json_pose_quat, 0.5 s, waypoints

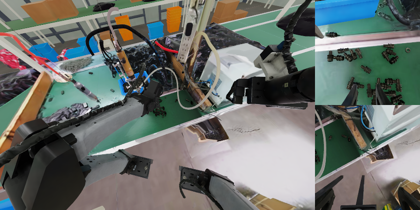R 270 -224 302, 46 -1 -89, 1 -100 2, 93. L 338 140 89, 55 23 -81, 38 -92 0, 28. Camera 56 1 550, 50 17 -85, 19 -98 -8
{"right": {"position": [0.270, -0.224, 0.302], "rotation": [0.009, 0.971, 0.009, 0.238], "gripper": 0.093}, "left": {"position": [0.338, 0.140, 0.089], "rotation": [0.061, -0.932, -0.186, -0.306], "gripper": 0.028}}

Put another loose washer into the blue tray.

{"left": {"position": [0.461, 0.053, 0.053], "rotation": [0.071, -0.860, -0.467, -0.191], "gripper": 0.029}}
